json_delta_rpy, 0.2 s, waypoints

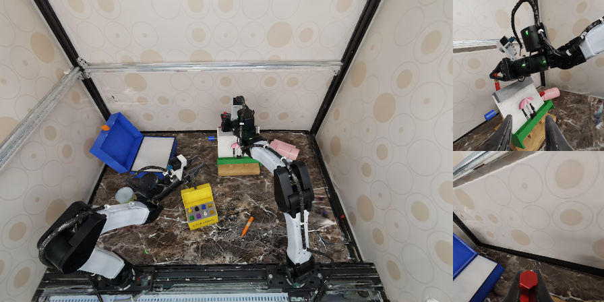R 591 -55 276, 86 48 -17, 41 -85 -32, 13. L 335 42 277, 63 -76 18, -74 -65 -15, 35. Camera -127 -55 897, 64 -1 -77, -1 -100 0

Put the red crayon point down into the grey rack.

{"right": {"position": {"x": 1.0, "y": 5.4, "z": -12.3}, "rotation": {"roll": -5.7, "pitch": 7.7, "yaw": 3.6}, "grip": 0.00}, "left": {"position": {"x": 0.0, "y": 0.0, "z": 0.2}, "grip": 0.38}}
